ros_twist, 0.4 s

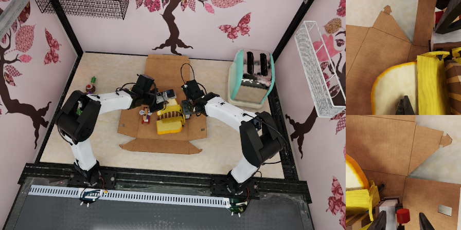R 341 -103 92, 50 12 -86, 25 -97 1, 39. L 364 14 80, 34 -65 -68, -94 -23 -25, 0. Camera -184 -35 915, 50 1 -87, 6 -100 2

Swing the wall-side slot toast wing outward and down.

right_twist: {linear: {x: -0.040, y: -0.010, z: 0.067}, angular: {x: 0.01, y: -0.01, z: 0.00}}
right_gripper: {position: 0.039}
left_twist: {linear: {x: 0.000, y: 0.000, z: 0.000}, angular: {x: 0.00, y: 0.00, z: 0.00}}
left_gripper: {position: 0.000}
